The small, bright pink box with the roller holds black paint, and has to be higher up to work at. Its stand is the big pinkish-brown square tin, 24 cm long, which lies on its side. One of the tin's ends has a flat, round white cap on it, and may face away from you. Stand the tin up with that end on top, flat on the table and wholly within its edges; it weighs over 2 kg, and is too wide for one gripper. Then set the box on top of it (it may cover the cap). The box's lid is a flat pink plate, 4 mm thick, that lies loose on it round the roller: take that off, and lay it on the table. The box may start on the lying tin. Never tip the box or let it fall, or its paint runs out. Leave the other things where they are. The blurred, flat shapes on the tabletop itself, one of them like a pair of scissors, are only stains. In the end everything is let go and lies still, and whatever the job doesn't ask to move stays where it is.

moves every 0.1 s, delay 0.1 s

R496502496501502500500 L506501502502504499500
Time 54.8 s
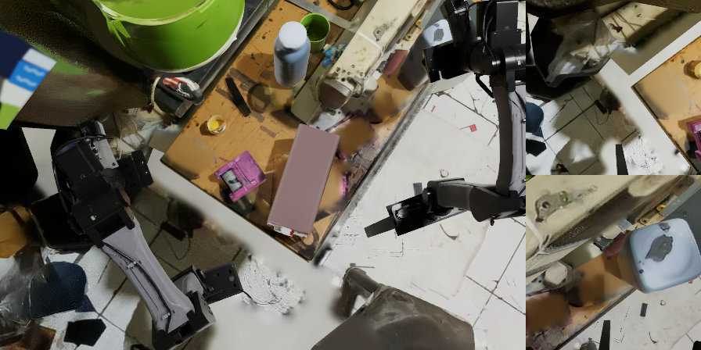C580 R596753359484587546596502529092 L432754297484587546595501532092

R491504492502504500500 L512503504505507497500
R478510480502504501500 L522508504506513495500
R468510470503505503500 L532509504509518493500
R459512460504505504500 L542512501510523491500
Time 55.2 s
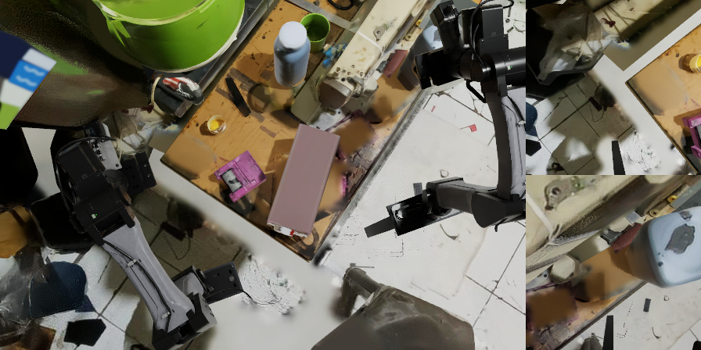C580 R589758353484589543595503531092 L435759296491588547596496526092

R456514456504506506500 L550515500510527488500
R456516453503507507500 L556519496508529486500
R458517453503508508500 L559521492506530484500
R459518452504509508500 L560521489505530483500
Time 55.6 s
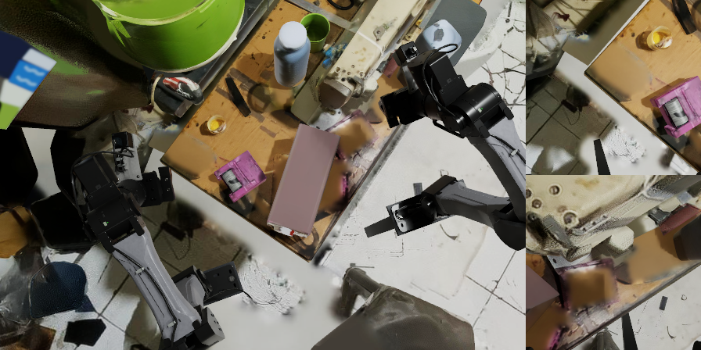C580 R571764334478588542593506537092 L449768293514586548598482503092

R458520451504509508500 L560520487504530483500
R460518449505509510500 L558519488502529482500
R462517448506510512500 L557519489501528481500
R464517446507510514500 L557518489501527481500
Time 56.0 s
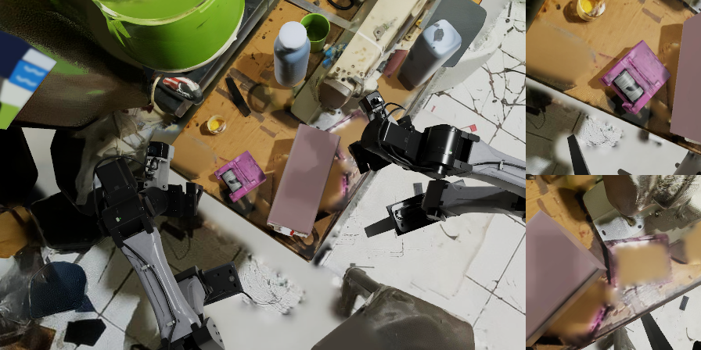C580 R556772312470586541589509544092 L465777289539583539592467478092

R465518444507509515500 L557517489500526480500
R467518443508509516500 L557516489499525480500
R467517442509509518500 L556515489498524479500
R467517441510508521500 L556516488496523478500
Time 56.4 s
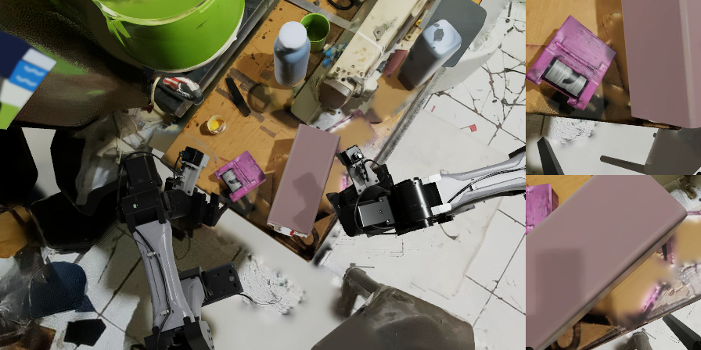C580 R545780288461581544586515549092 L481785285560577522577452458092

R467518441511508523500 L556515487495522477500
R469524446514507523500 L551513487494519479500
R470529450517505523500 L547511487494516481500
R474528463517504520500 L537507489495511484500
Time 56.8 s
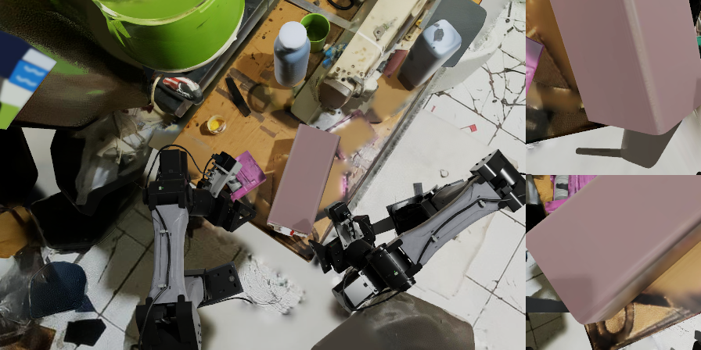C580 R536793266450569553583520552092 L495793280573568502558438447092

R477525473516502517500 L531505490495508487500
R485510491512502512500 L520499492495504490500
R491500501509502507500 L513495493496502493500
R495491504506501505500 L508493495496500494500
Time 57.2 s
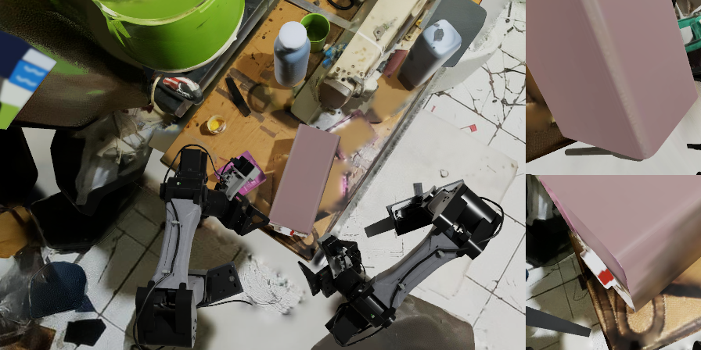C580 R532803259446559560582521553092 L501796278577564495551435444092

R496490504505500503500 L507493494495500494500
R496490504505500503500 L507493493495500494500
R497490504506500503500 L507493493495500494500
R497490504506500502500 L507493493495500495500
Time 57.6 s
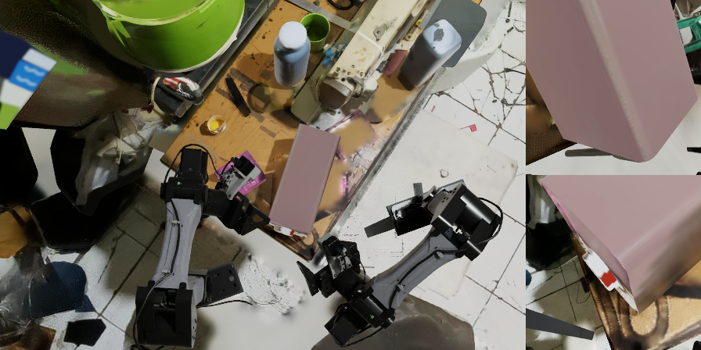C580 R532803259446558560582522553092 L501796279577564495551435444092

R497490505506500502500 L507493493495500495500
R497491504506500502500 L506493493495500495500
R497491504506500502500 L506493494496500495500
R497491504506500502500 L506493494496500494500
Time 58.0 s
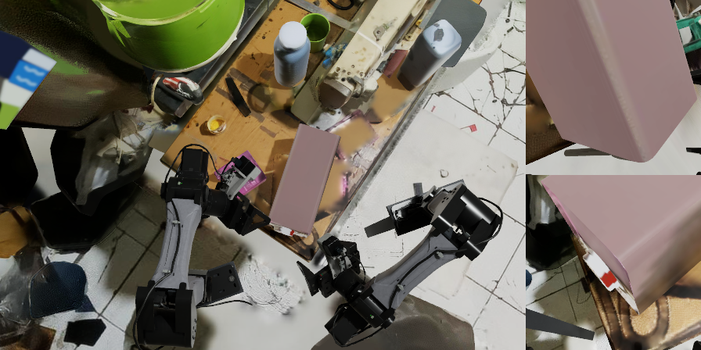C580 R532803259446558560582522553092 L501796278577564495551435444092

R497491505506500502500 L506493494496500495500
R497491504506500502500 L506493494496500495500
R499492504505500501500 L506493494496500495500
R499493504505500501500 L506493494496500494500
R500494505505500500500 L506493494496500495500
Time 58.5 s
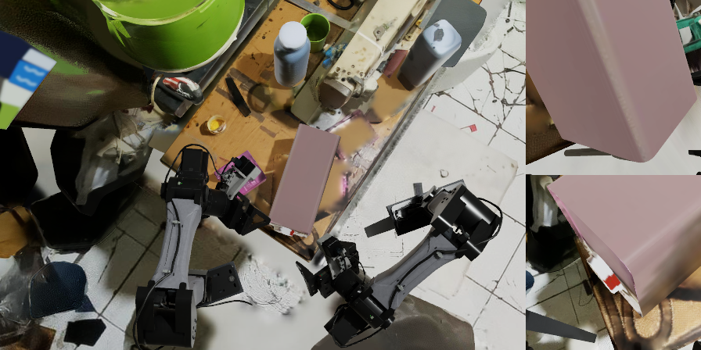C580 R531802259445557561582523553092 L502795278577563495550434444092

R500494505505500500500 L505494494496500495500
R500494505505500500500 L505495494496500496500
R500494505505500500500 L504495494496500496500
R500494505505500500500 L504495494496500496500
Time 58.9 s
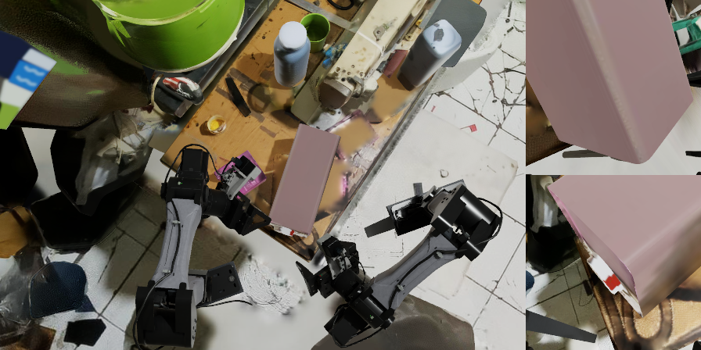C580 R531802259444557561582523553092 L502795278578563495550434444092

R501495504505500500500 L504495494496500496500
R502496504504500500500 L504495494496500496500
R502498503 L504495494496500496500
R502499503 L504495494496500496500
